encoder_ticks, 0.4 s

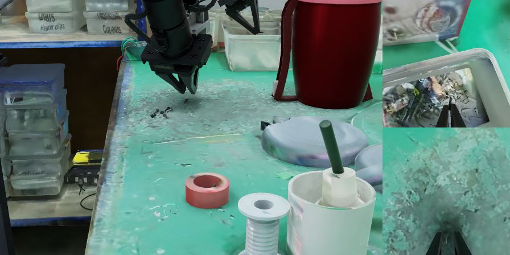R joints 39 145 124 -40 -13 -24, 443 97 29, 21 46 -86, 91 -41 0, 16. L joints 10 145 136 -52 17 25, 598 367 81, 48 -20 -85, -35 -94 2, 5. Camera 420 -713 256, 3 94 -35, 100 -4 -1
2490,3702,3461,1592,1902,1773,16,2158,3702,3595,1454,2238,2337,5

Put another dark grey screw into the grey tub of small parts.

2491,3713,3454,1589,1908,1772,16,2158,3688,3532,1519,2241,2335,2
